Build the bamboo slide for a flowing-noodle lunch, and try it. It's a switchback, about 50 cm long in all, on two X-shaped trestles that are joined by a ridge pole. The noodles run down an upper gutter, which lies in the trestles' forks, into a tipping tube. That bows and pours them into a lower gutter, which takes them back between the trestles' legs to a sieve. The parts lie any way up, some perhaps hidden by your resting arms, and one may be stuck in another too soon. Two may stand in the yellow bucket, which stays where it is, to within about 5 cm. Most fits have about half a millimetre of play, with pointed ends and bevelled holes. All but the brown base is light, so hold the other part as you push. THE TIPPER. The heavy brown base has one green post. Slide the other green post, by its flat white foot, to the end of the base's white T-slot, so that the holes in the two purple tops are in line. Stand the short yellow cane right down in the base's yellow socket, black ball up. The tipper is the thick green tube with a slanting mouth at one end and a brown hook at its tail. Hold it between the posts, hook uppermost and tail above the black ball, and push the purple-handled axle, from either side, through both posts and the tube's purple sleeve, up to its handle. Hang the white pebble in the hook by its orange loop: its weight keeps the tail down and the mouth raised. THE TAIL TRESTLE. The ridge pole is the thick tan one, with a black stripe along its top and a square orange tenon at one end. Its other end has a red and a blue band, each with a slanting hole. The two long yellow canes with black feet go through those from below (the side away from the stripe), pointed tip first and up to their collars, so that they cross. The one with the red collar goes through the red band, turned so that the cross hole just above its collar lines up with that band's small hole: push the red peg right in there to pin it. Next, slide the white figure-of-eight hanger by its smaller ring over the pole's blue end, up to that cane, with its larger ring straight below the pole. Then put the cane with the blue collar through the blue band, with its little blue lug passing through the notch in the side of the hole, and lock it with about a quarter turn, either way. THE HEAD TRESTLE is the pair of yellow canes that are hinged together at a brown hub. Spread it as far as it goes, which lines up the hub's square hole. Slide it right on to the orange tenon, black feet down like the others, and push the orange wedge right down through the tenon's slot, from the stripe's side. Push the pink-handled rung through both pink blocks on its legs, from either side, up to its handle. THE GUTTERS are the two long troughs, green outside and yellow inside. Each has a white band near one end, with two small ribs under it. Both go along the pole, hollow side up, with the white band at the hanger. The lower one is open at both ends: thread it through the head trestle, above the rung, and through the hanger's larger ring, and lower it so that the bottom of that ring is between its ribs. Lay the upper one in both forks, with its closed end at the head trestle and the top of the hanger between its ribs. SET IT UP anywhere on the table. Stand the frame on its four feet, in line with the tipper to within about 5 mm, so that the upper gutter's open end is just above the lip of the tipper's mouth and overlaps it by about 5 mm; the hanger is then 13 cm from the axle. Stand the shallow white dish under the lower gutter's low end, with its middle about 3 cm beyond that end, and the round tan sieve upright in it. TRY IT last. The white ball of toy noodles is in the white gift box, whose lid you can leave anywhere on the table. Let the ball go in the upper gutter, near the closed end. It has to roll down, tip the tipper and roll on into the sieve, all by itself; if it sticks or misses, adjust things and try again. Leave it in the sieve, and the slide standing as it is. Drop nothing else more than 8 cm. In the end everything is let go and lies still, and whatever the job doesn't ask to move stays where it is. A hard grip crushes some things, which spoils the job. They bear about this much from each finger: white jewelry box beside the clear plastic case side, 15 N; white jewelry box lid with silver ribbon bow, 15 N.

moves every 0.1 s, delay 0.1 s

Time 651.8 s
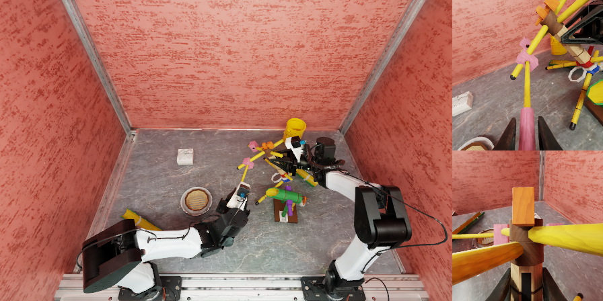C551 R544672384407517532533504594028 L511677351524522594593523471023

L501499500500500500495
L501499500500500500495
L501499500500500500495
L501500500500500500495
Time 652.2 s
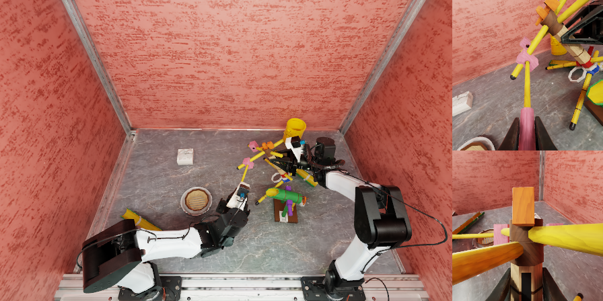C551 R544672384407517532533504594028 L511677351524522594593523471016

hold
hold
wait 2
L500500500500500500495
L500499500500500500495
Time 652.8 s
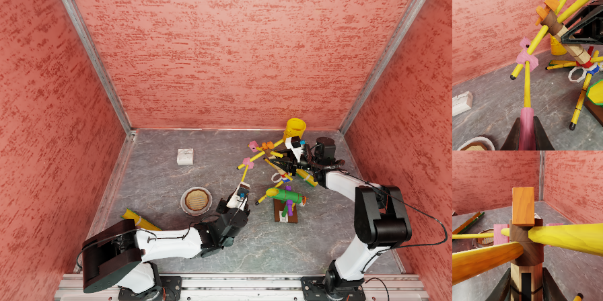C551 R544672384407517532533504594028 L511677351524522594593523471014

L500499500500500500495
L500499500500500500508
hold
hold
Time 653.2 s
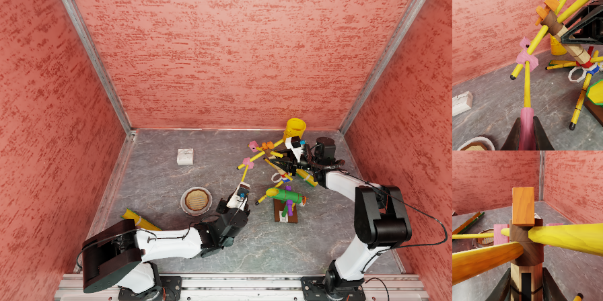C551 R544672384407517532533504594028 L511677351524522594593523471014

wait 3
L499499502
L498498504499501500500
L498498505
L500498505
L500498506
L501499506
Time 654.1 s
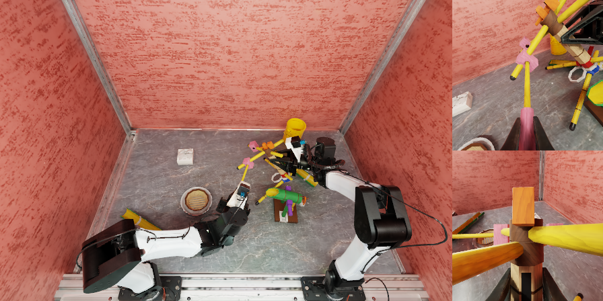C551 R544672384407517532533504594028 L511677352525523594593523470014

L501499507
L501499508
L502500509
L503500509
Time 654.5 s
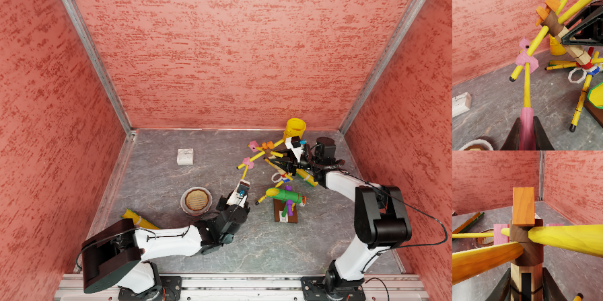C551 R544671384407517532533504594028 L511676353525523594593522469014

L503500509
L503500509
L502501507
L502501506
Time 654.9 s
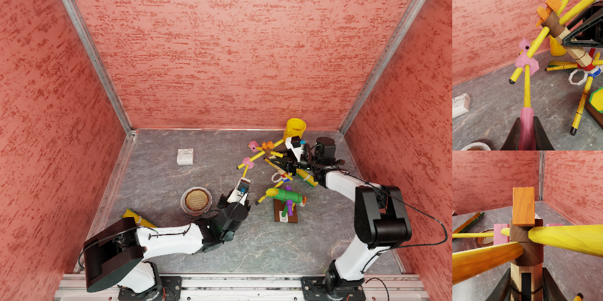C551 R544671384407517532533504594028 L512676354525524594593522469014

L501501505
L501501505
L501501504
L501500504
L501500503
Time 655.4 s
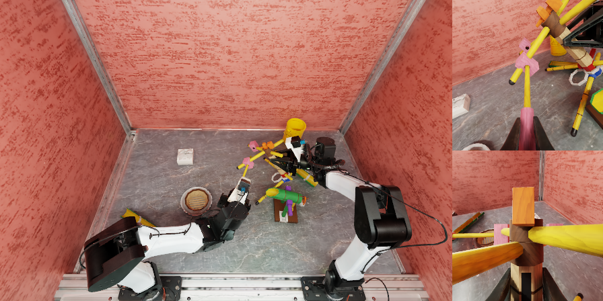C551 R544671384407517532533504594028 L512677355525524594593522469014

L501500502
hold
hold
hold
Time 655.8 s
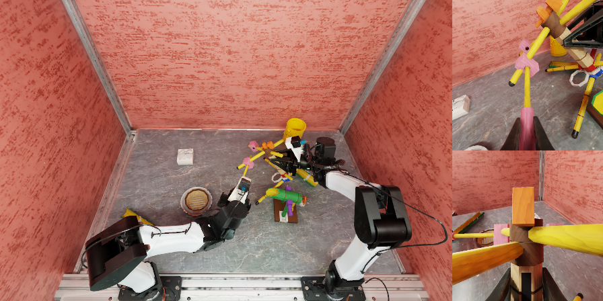C551 R544671384407517532533504594028 L512677356526523594593522469014

hold
L501500503500501500500
L502500505
L503500507
L503500507
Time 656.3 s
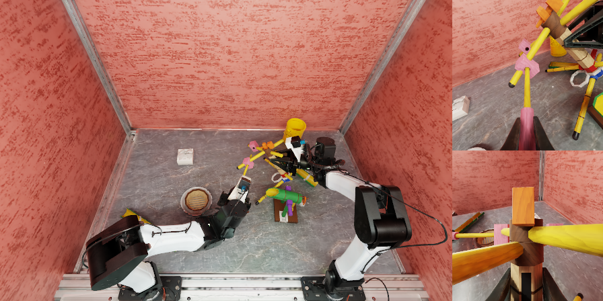C551 R544671384407517532533504594028 L512677357526523594592522469014

L503500507
L503500507
L503500507
L503500507
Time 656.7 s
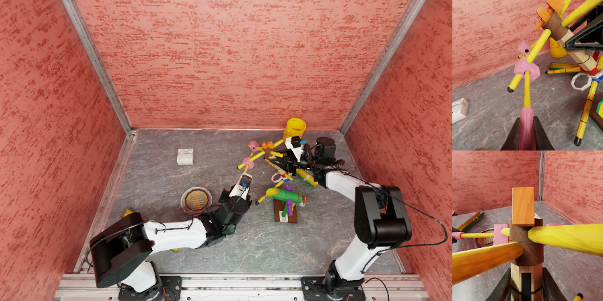C551 R544671384407517532533504594028 L513677359526523594592522469014

L503500507
L503500507
L503500507
L503500507
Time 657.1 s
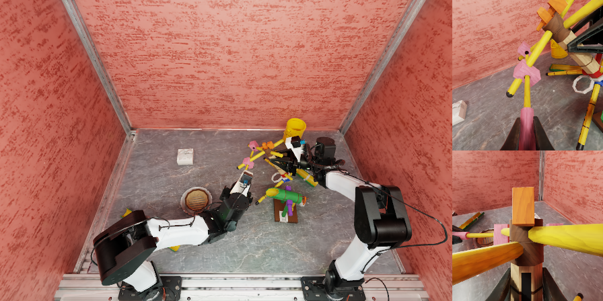C551 R544671384407517532533504594028 L514677362526523594592522469014

L503500507
L503500508
L502500505
L501500502
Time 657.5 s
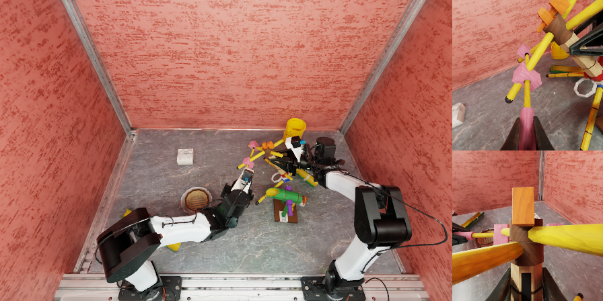C551 R544671384407517532533504594028 L515677364526523594592522469014

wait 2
L501500501
L501500502
L502500504
L502500504
L502500504
